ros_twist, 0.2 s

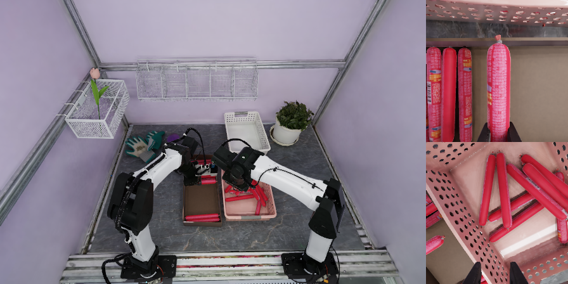R 267 -35 152, 28 -6 -96, -51 -85 -10, 28. L 309 121 82, 0 -34 -94, -100 -4 2, 15. Camera -113 67 870, 64 -1 -77, -2 -100 0

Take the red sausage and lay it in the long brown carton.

right_twist: {linear: {x: 0.000, y: 0.000, z: 0.000}, angular: {x: 0.00, y: 0.00, z: 0.00}}
right_gripper: {position: 0.028}
left_twist: {linear: {x: 0.036, y: -0.001, z: -0.127}, angular: {x: 0.05, y: 0.05, z: -0.01}}
left_gripper: {position: 0.010}
